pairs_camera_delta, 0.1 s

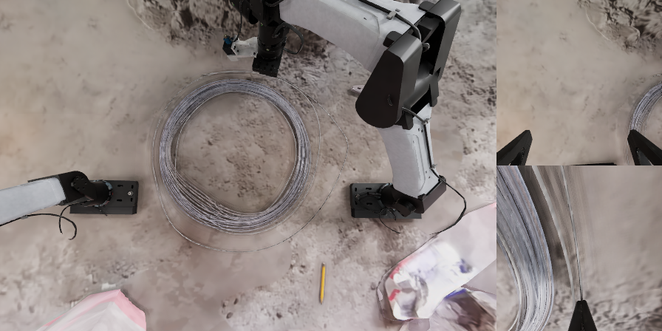R 53 -271 546, 3 9 100, 24 -97 8, 1. L -455 -217 268, 5 -41 91, 100 5 -3, 95. Camera 559, -2 -8 -100

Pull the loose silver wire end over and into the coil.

R: position x=-4 y=-8 z=-60 rotation rx=+4.5 ry=-4.0 rz=+0.2 grip=-1
